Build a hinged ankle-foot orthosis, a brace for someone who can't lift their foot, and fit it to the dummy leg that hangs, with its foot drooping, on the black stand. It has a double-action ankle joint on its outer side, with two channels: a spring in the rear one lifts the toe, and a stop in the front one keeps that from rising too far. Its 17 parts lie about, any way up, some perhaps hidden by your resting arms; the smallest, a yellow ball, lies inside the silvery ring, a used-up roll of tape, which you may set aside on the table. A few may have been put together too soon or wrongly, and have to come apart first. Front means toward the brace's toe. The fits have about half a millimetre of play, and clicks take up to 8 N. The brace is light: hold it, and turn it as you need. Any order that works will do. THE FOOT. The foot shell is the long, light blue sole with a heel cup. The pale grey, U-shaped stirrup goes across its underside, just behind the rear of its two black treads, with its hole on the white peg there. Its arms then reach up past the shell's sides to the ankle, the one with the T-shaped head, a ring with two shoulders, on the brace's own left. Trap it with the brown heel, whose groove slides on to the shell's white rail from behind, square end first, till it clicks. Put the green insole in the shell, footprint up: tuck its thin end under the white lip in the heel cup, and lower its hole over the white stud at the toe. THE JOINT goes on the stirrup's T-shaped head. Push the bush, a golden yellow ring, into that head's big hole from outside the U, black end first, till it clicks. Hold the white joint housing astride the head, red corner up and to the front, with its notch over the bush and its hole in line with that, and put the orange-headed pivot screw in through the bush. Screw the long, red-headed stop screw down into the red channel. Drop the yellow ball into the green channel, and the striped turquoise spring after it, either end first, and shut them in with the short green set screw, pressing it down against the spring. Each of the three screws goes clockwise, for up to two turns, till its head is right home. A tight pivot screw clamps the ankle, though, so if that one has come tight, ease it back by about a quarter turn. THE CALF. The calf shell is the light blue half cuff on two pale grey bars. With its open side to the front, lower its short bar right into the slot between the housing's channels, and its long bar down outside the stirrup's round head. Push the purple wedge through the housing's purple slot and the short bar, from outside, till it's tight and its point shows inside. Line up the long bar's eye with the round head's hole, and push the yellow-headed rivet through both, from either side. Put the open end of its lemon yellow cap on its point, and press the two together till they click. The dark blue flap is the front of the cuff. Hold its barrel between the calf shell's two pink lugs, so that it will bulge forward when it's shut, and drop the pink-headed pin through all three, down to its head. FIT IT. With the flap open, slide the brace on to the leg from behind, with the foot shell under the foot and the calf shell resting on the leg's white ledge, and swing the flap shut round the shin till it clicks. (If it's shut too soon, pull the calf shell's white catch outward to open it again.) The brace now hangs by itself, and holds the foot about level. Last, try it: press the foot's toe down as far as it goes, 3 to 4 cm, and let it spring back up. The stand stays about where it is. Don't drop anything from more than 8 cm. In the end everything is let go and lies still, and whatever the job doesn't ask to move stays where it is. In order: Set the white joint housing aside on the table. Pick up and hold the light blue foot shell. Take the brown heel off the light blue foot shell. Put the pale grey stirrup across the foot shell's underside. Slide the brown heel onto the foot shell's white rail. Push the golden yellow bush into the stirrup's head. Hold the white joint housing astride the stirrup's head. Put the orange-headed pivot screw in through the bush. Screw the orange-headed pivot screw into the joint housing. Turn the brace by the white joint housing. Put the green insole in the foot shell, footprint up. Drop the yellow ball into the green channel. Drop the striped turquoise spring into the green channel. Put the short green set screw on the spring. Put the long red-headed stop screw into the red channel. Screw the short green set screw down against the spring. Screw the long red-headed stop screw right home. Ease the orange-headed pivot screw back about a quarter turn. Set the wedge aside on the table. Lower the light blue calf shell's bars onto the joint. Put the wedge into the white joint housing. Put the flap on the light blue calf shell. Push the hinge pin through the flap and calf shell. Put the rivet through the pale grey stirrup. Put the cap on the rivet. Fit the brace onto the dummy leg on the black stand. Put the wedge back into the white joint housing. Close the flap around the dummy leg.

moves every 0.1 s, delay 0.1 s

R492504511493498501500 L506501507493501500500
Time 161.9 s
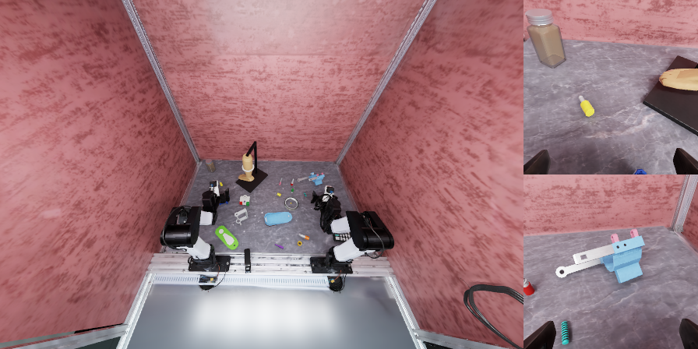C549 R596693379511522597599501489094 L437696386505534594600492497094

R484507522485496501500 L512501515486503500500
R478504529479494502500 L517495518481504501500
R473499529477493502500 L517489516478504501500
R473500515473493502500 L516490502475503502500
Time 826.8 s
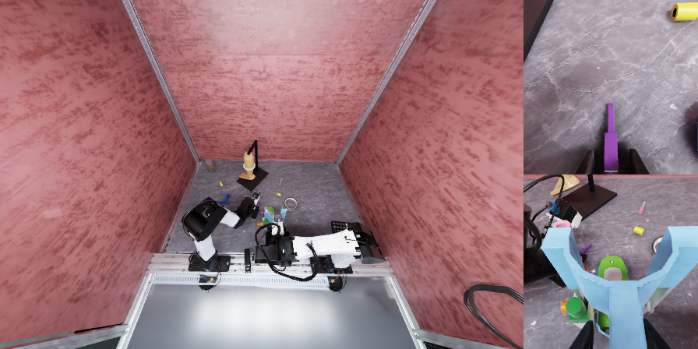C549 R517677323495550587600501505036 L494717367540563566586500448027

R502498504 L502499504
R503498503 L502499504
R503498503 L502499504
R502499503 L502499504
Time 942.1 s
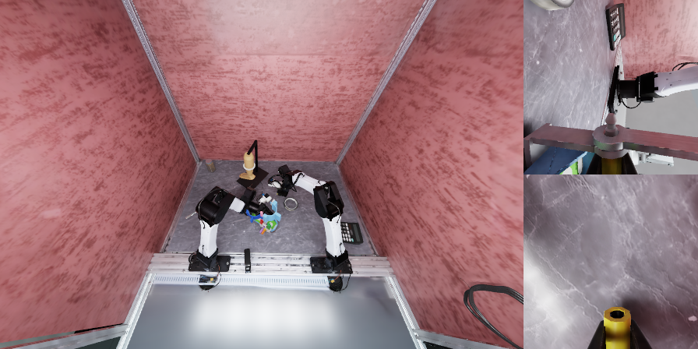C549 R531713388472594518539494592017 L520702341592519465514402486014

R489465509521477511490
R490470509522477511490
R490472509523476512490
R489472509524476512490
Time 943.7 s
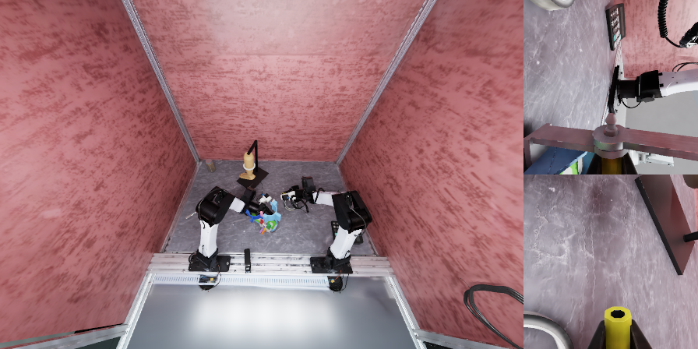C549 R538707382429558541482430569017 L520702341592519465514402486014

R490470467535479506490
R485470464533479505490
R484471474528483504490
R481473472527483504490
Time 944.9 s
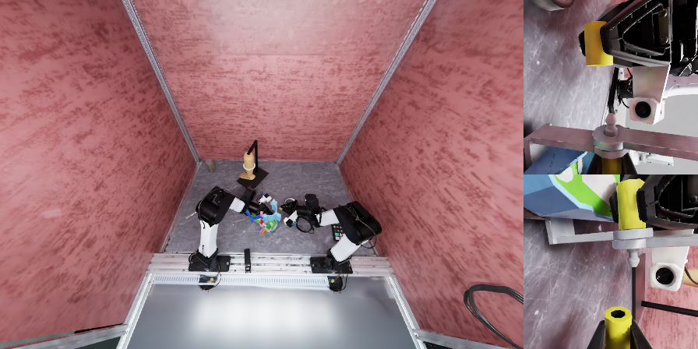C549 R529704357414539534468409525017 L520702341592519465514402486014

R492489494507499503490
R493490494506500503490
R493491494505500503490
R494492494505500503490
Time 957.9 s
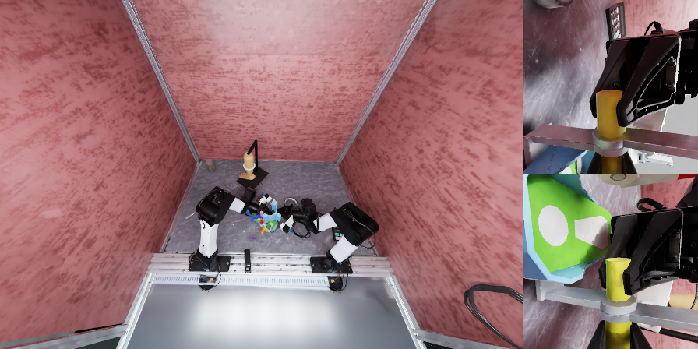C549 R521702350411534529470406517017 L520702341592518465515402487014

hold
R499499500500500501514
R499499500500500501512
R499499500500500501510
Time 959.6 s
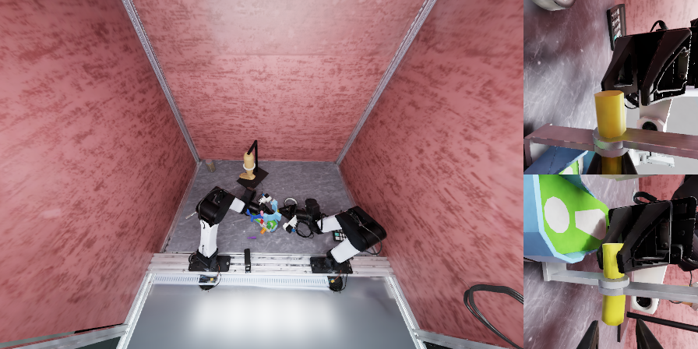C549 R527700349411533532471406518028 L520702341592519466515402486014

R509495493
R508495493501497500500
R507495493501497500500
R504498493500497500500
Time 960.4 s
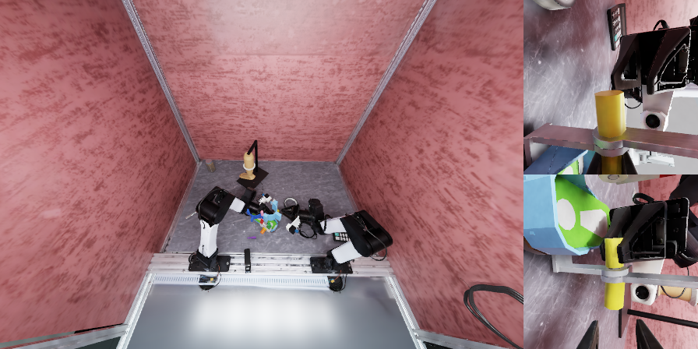C549 R530699348411533531471406519028 L520702341592519466515402486014

R500498496
R500498497
R500499498
hold
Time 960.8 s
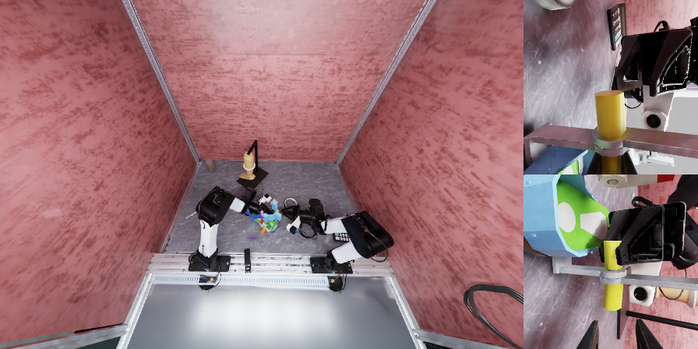C549 R530699347411533530471406518028 L520702341592519466515402486014

hold
R507490499498506504506
R515481498495513508506
R521472498492519512500
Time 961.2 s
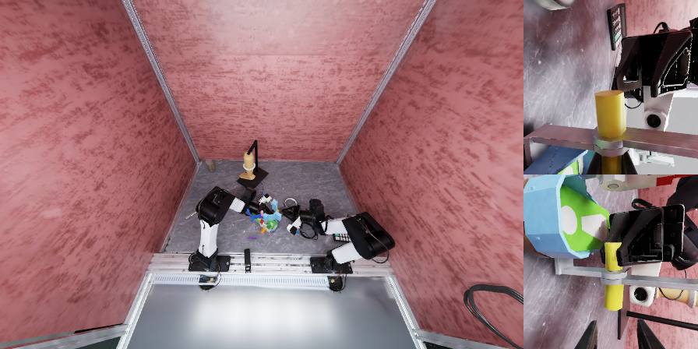C549 R531697345411532532474406520033 L520702341592519466515402486014

R522468503491523514500
R518469503488523515500
R515474502484523516500
R508480498478520515500
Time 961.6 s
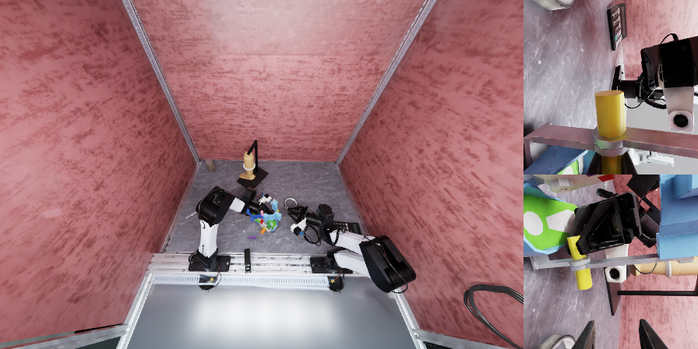C549 R537685343414520547492404527033 L520702341592519466515402486014

R501487494474518515500
R497493494470517512500
R497498497468518510500
R503498504469522506500
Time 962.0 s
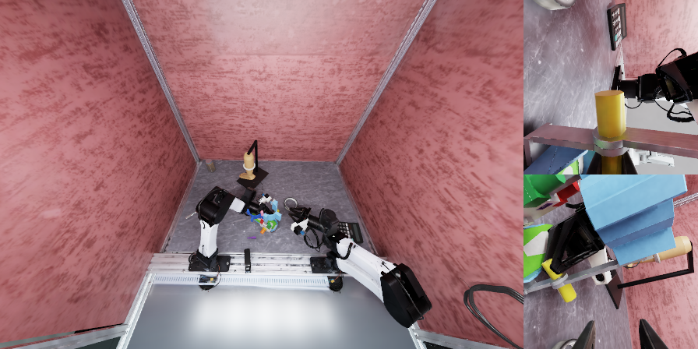C549 R535680338417520552509412547033 L520702341592519466515402486014

R507492510472525504500
R514489514475528503500
R519491515477529501500
R523492514478530501500
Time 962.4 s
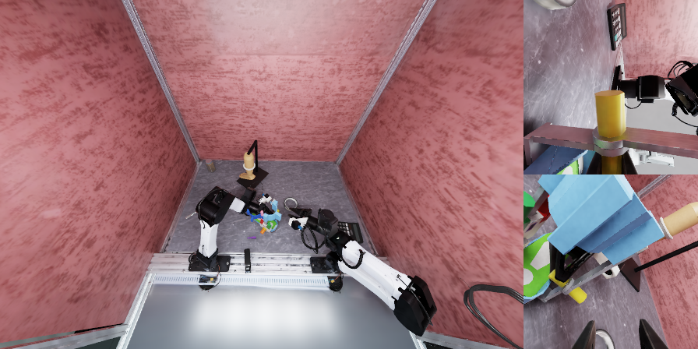C549 R537677339427530561522426563033 L520702341592519465515402486014

R524490512480530501500
R522486508481530503500
R520484505482529505500
R512483498481526509500
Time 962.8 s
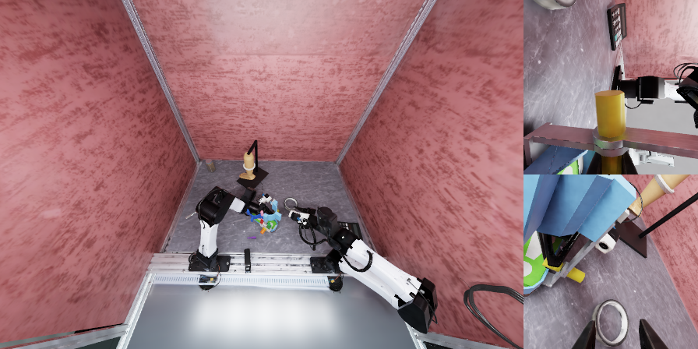C549 R542675340442543569538440570033 L520702341592519465515402486014

R505484493481523513500
R493485486480518516500
R485487482480515519500
R480488480481511519500
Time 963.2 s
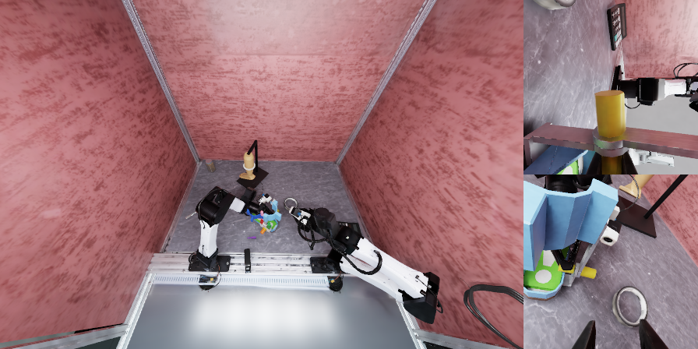C549 R539674334445551566552460575033 L520702341592519465515402486014

R480488482484509518500
R482486487488507516500
R486484494492507513500
R487482496494506512500
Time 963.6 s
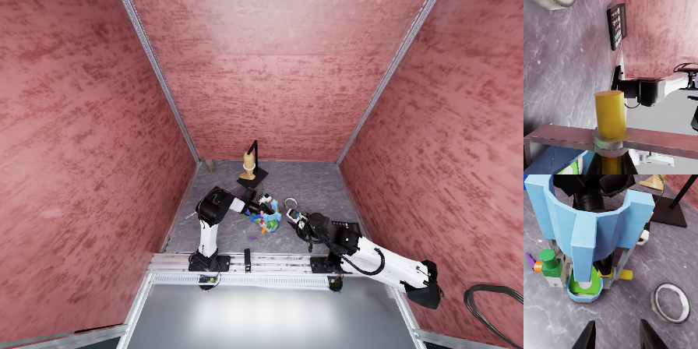C549 R534675326439555558558480579033 L520702341592519466515402486014

R487481497496505512500
R486481497497504511500
R487482499498504510500
R488481500499504510500
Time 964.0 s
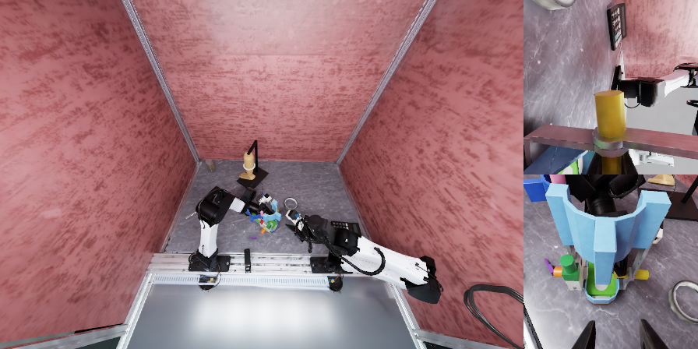C549 R531675323437555554559489580033 L520702341592519466515402486014

R488481500499504510500
R487480500500503510500
R487480501500503510500
R488480503501503509500
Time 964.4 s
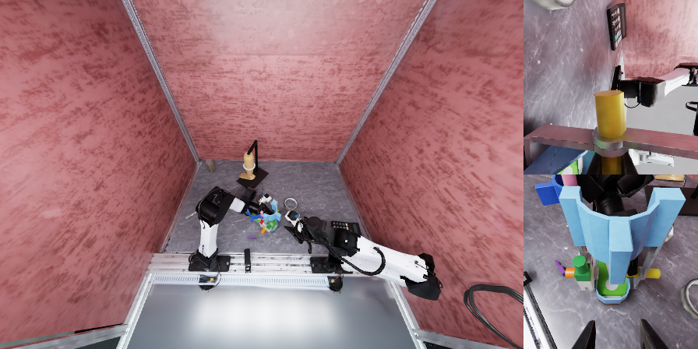C549 R529675321435555552559494581033 L520702341592519465515402486014

R490480505502503508500
R491480506503503507500
R491480506503503507500
R491480506503503507500
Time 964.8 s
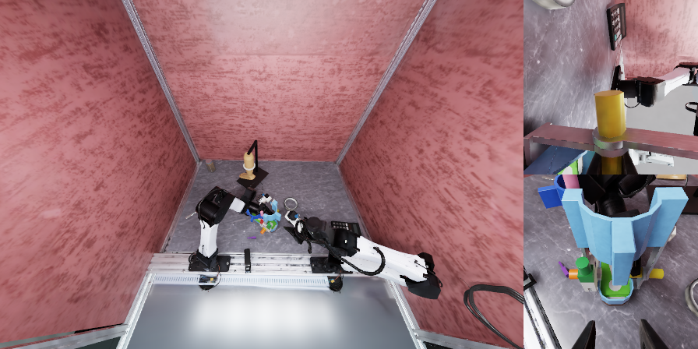C549 R529675321434555552560496580033 L520702341592519465515402486014

R491480506504503507500
R493481506504503506500
R495484505503502505500
R498491504502502503500
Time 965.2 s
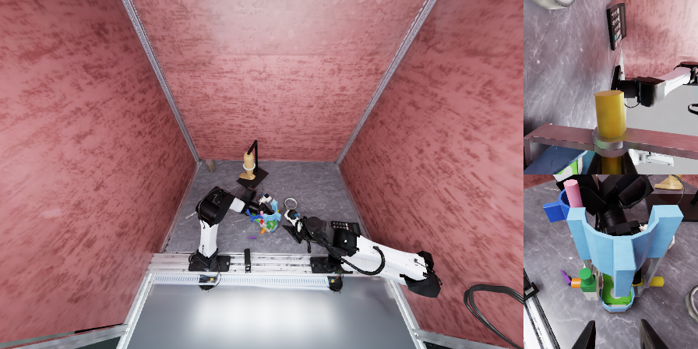C549 R527671322433550554561497579033 L520702341592519465515402486014

R500497502
hold
R501502499
R501502499
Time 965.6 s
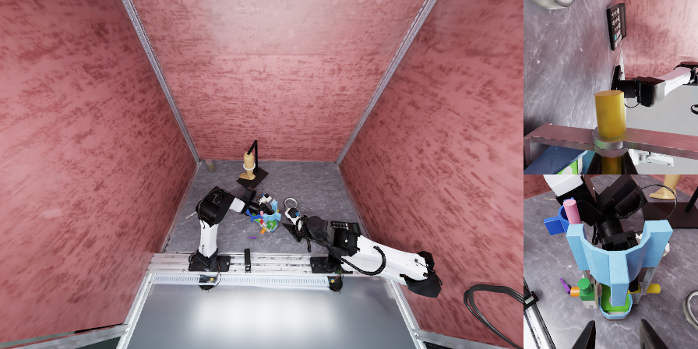C549 R527670322433549556562497578033 L520702341592519465515402486014

R500502499
R500502499
R501502499
R501502499
R501502499
R501502499
R501502499
R501502499
R501502499
R501502499
R500502499
R500502499
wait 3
R494505507499499499500
R489508512
R485509515499498498500
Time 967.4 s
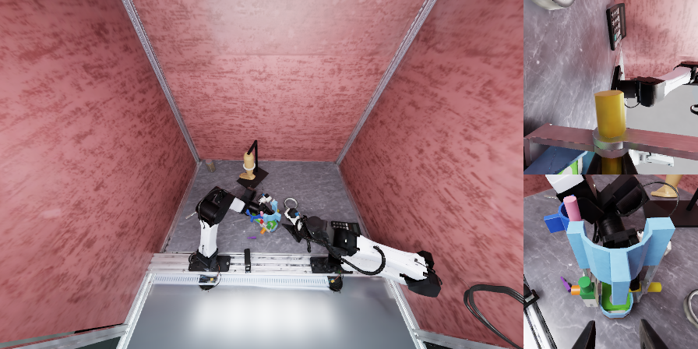C549 R526672323434551554562497578033 L520702341592519465515402486014

R484506514
R487499510502497502500
R487495508502497503500
R489494508503498504500
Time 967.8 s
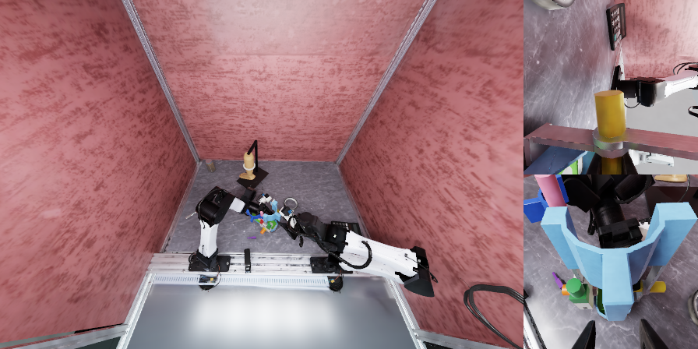C549 R523676326435555553561496579033 L520702341592519465515402486014

R489497509502499503500
R489497509502499503500
R490498509502499503500
R490498509502499503500
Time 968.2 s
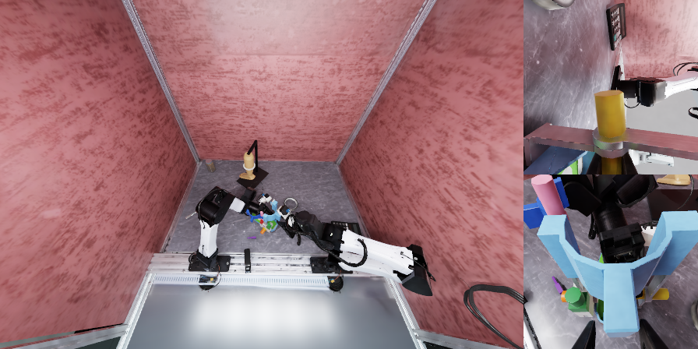C549 R521677328435555552560496580033 L520702341592519465515402486014

R492497507502499503500
R494497505502499502500
R496496504502499502500
R497497504
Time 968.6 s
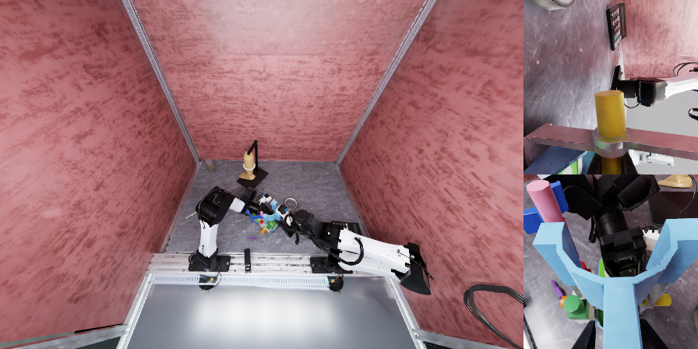C549 R520677329434554552560496580033 L520702341592519465515402486014

R497497504
R497497504
R498498503
R498498502
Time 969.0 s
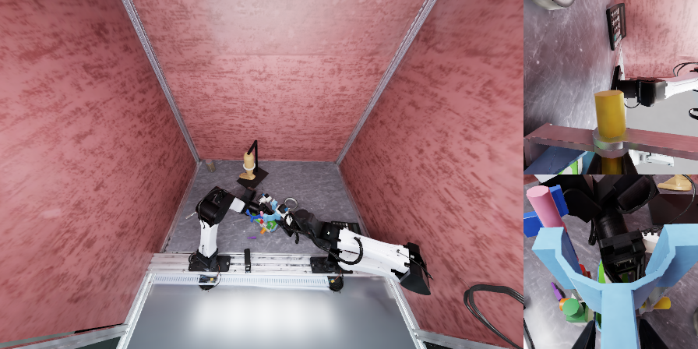C549 R519677329434553552560496580033 L520702341592519465515402486014

hold
hold
hold
R501500500500500500467
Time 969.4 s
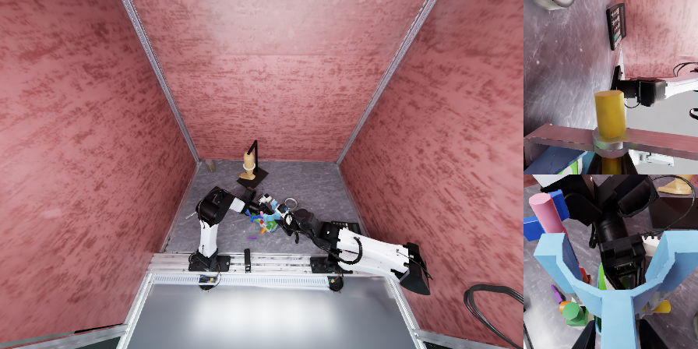C549 R519676330433553552560496580033 L520702341592519465515402486014

R501501500500500500467
R500500499500500500487
R501501500500501500487
R501501500500501500487
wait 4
L500500500500500500514
L500500500500500500510
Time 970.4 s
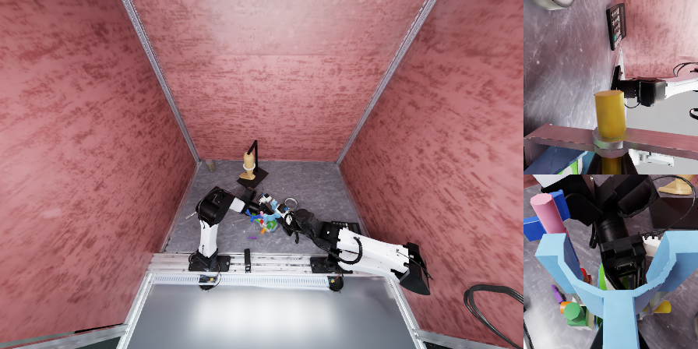C549 R519676330433553552560496580014 L520702341592519465515402486015

L500500500500500500508
L500503500
L500504500
L500504500
L500504500
L500504500
L495503503
L491502505
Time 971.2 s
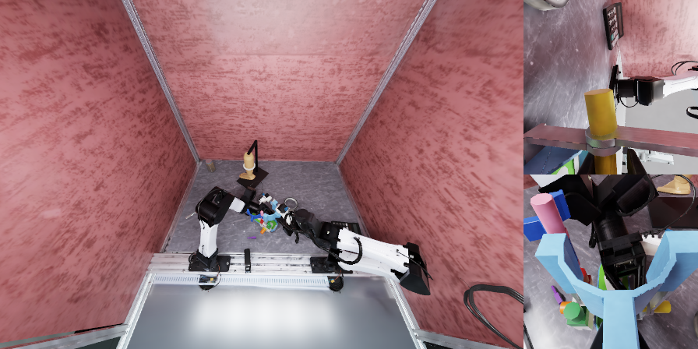C549 R519677330433552553560497580014 L520701341592518465514402485024

L488501505
L486499507
L485496507
L485495505
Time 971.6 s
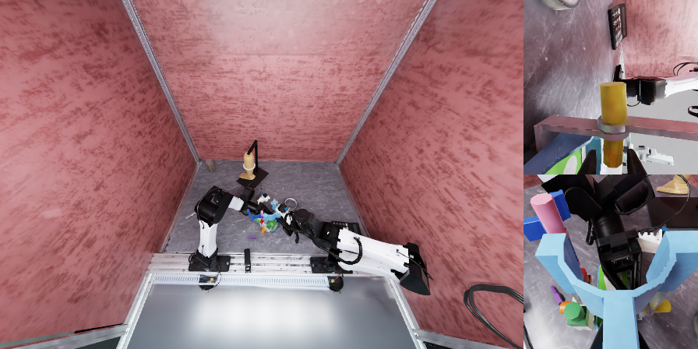C549 R519677330433552553560497580014 L517702343592519466515402486024

L485494504
L485494503
L484494502
L482495502
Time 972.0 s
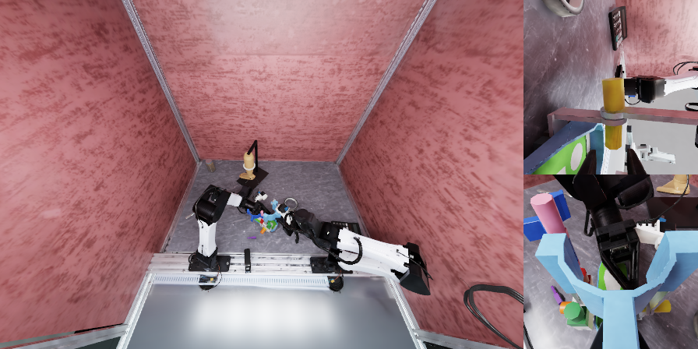C549 R519677330433552553560497580014 L513701345592520466515403484024

L481496501497501499500
L481498500495500500500
L481501498493501500500
L482503497492501501500
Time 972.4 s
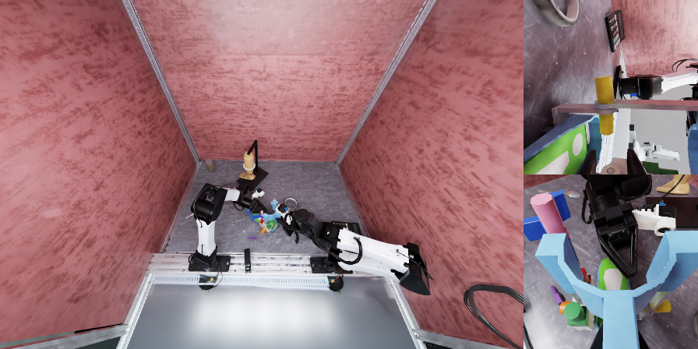C549 R519677330433552553560497580014 L508698348592520467514403480024

L483503497492501501500
L485502495493500501500
L487501495493500500500
L488502496493500501500
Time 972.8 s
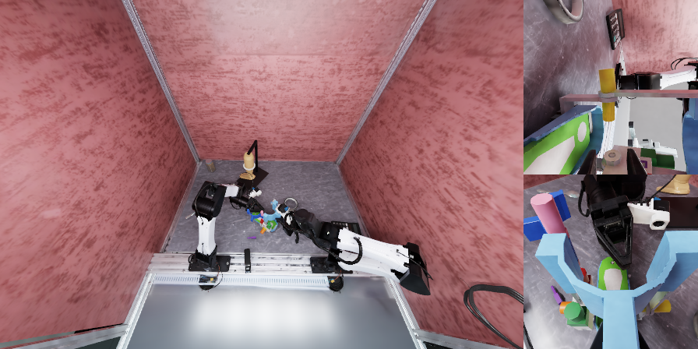C549 R519677330433552553560497580014 L504698348592520466514403481024

L488502498493500501500
L489503498493500501500
L492503497493500501500
L494504496493500501500
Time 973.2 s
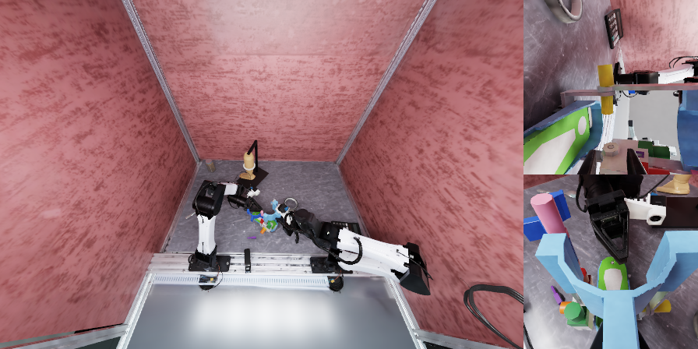C549 R519677330433552553560497580014 L502697349592519466513403480024

L496504496493500502500
L496505497493500502500
L496505498493500502500
L497505498492500502500
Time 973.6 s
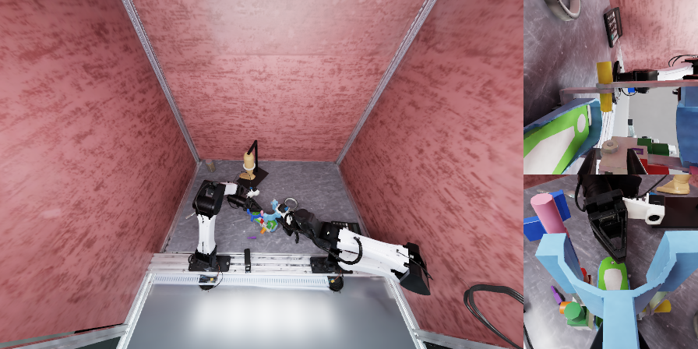C549 R519677330433552553560497580014 L501697349592519466513403480024

L497505498493500502500
L498502497495500502500
L499500498497500501500
hold
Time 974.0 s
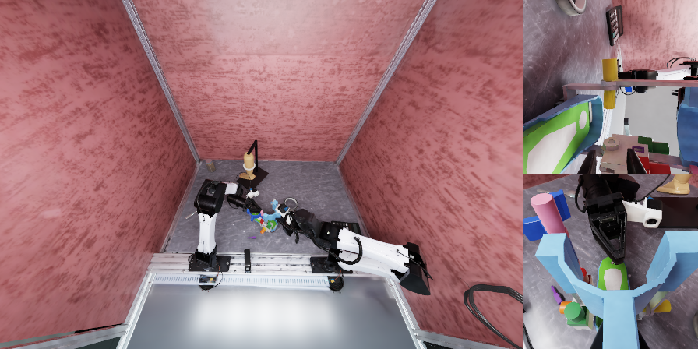C549 R519677330433552553560497580014 L501698348592518465514402486024

hold
hold
L491501497505503505505
L482501495510505510505
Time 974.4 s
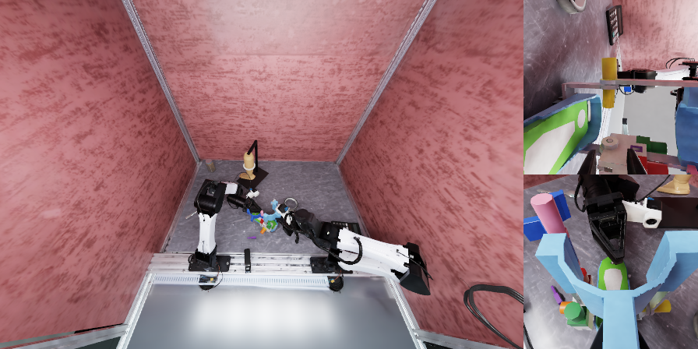C549 R519677330433552553560497580014 L500698348592519465515402486025

L475501492514508514500
L472498489517510516500
L470494487519512517500
L468493486519512518500
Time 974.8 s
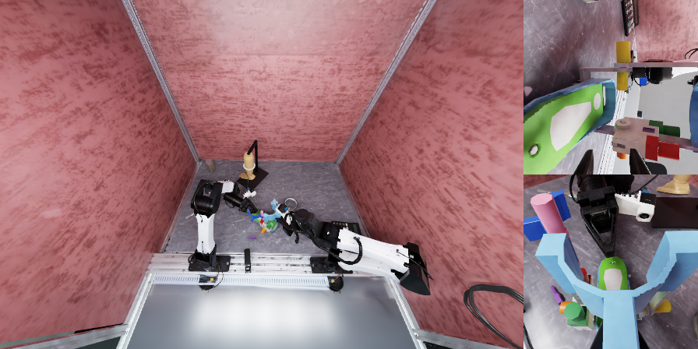C549 R519677330433552553560497580014 L493698347586534462525407473028

L464493484518512519500
L461492483517511520500
L457491479516511520500
L454491476515510520500
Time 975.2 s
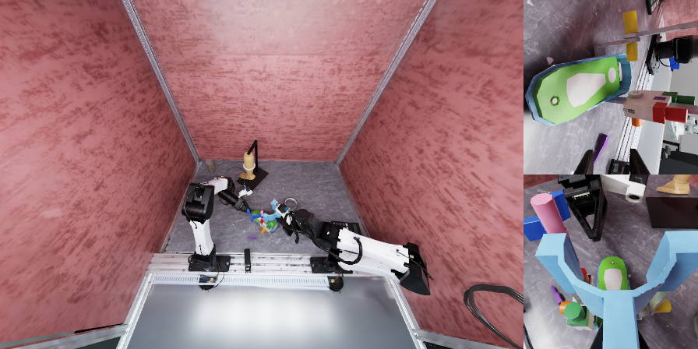C549 R519677330433552553560497580014 L483695345576554464536419453028

L464496478510509516500
L466498478508508515500
L469500479507507514500
L469499479507506513500
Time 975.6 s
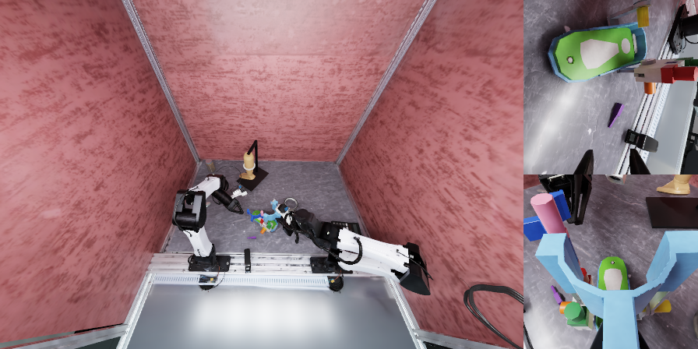C549 R519677330433552553560497580014 L472692342566567467542430443028

L474498482507506511500
L478499485506505510500
L480502486504505509500
L482502487503504508500
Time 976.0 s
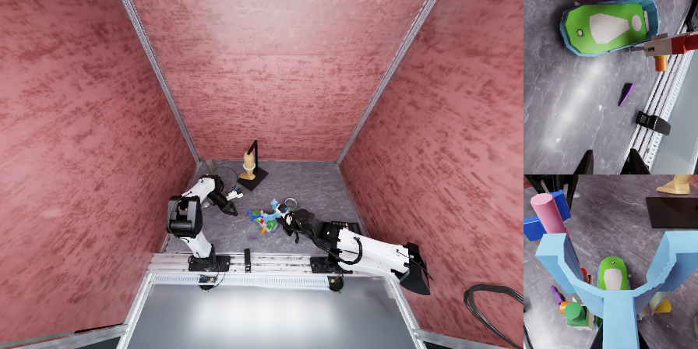C549 R519677330433552553560497580014 L466691339560574470545438436028

L484502489503503507500
L486502489503503507500
L486501489503503507500
L487501490503503507500
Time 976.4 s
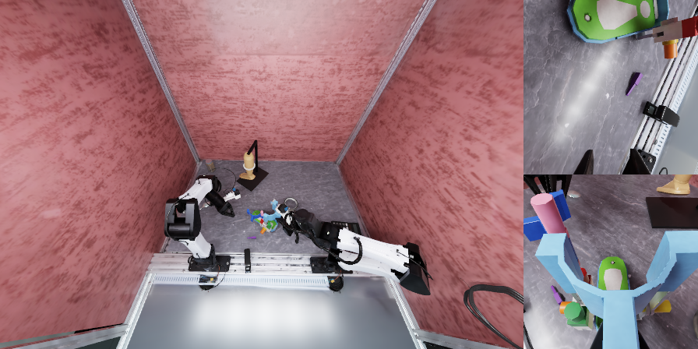C549 R519677330433552553560497580014 L462691338556578472547442433028

L488501490502502506500
L491502491501502505500
L494502491500501504500
L496502492500501503500
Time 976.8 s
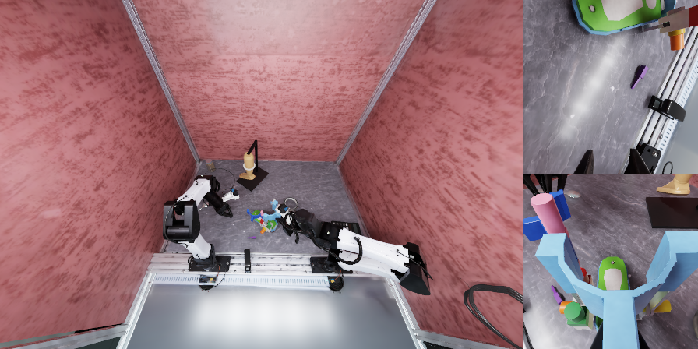C549 R519677330433552553560497580014 L460691338554580473547445431028

L496501492
L496501492
L496501492
L497501494
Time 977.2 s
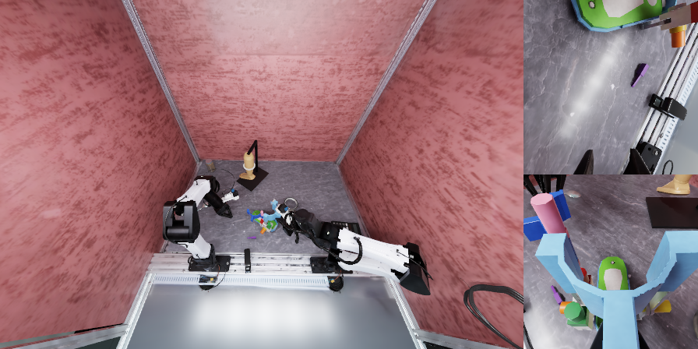C549 R519677330433552553560497580014 L460691337553580473548445431028

L498500497
hold
hold
hold
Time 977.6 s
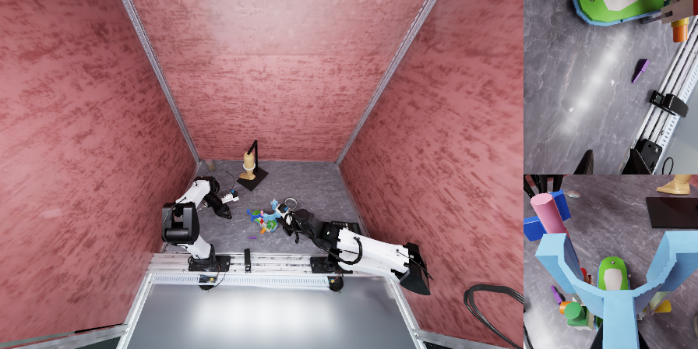C549 R519677330433552553560497580014 L459691336551581473548446431028

hold
R502499508
R505499515
R507498523501501499490
R509498529503503498490
R508497529503501498490
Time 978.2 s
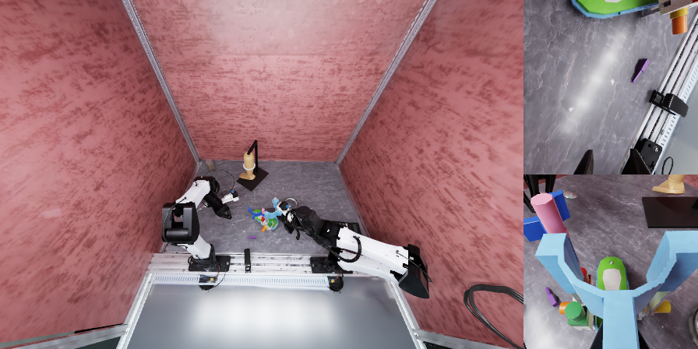C549 R521677335434552554562497578014 L459691336551581473548446431028

R506495528503500499490
R505494526
R503495525502498500490
R504497524502498499490
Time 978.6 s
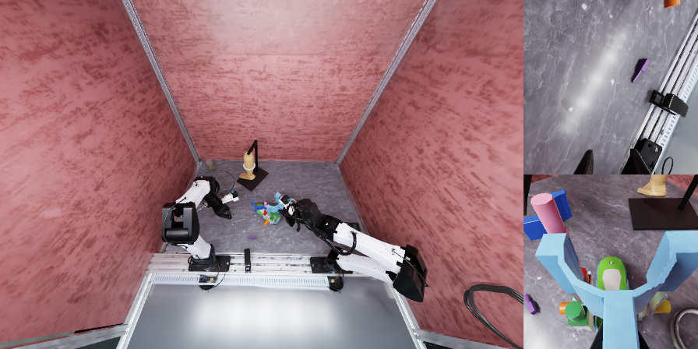C549 R524676342435553555563496577014 L459691336551581473548446431028

R504497525502498499490
R505497526502498499490
R505497527503498499490
R504497520503499499490
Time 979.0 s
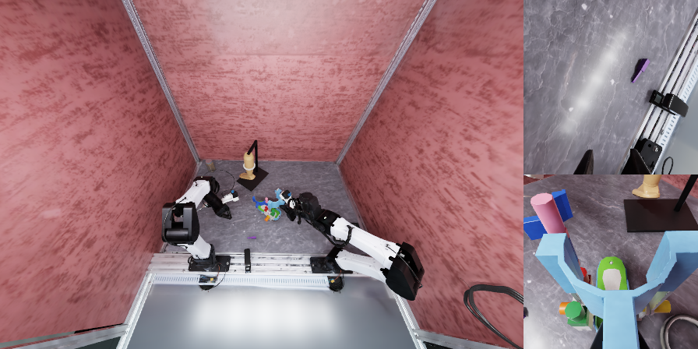C549 R526676349435553554562497578014 L459691336551581473548446431028

R503496519503499499490
R504496518503499499490
R504496520
R504496517
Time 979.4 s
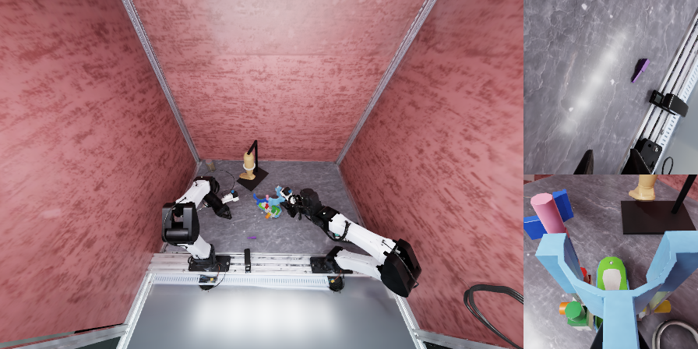C549 R526676352434553553561497579014 L459691336551581473548446431028

R503496516
R503496516503499500490
R503496518
R503496518502499500490
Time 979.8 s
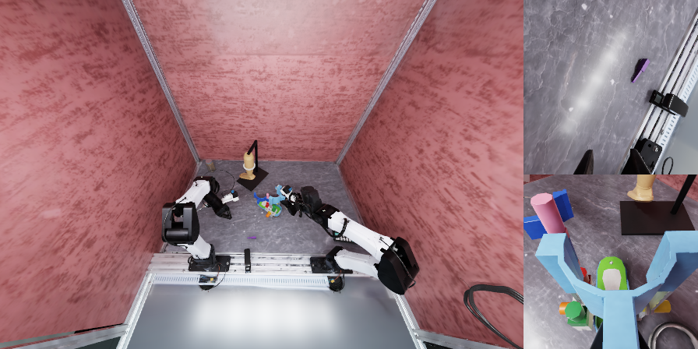C549 R527677354433553552560498580014 L459691336551581473548446431028

R501496514
R500497510502499500490
R500497508
R500497508
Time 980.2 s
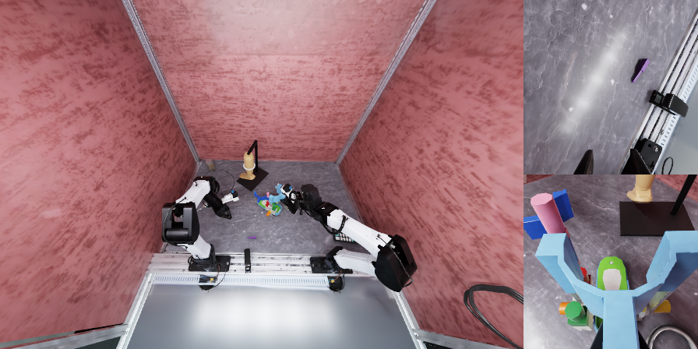C549 R527677356433553551559498580014 L459691336551581473548446431028

R500497508
R500497508
R500497508
R500497507
